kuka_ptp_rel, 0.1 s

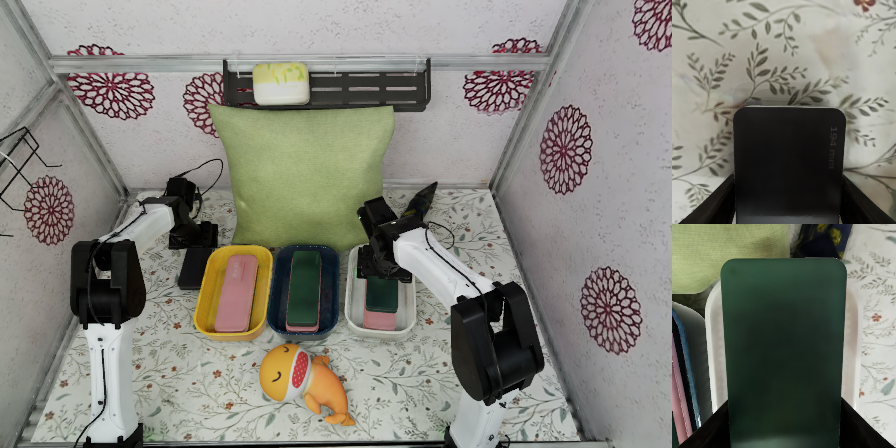R joints 21 102 80 -52 8 27, 377 -185 120, 32 -4 -95, -11 -99 0, 70. L joints -1 138 113 -44 -1 -2, 542 290 18, 32 -1 -95, 1 -100 1, 70. Camera -108 -69 878, 64 -1 -77, -2 -100 0

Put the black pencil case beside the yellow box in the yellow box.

R: PTP_REL {A1 0.05, A2 0.57, A3 -1.90, A4 2.43, A5 0.04, A6 0.05}
R: GRIP(28.8)
L: GRIP(28.2)
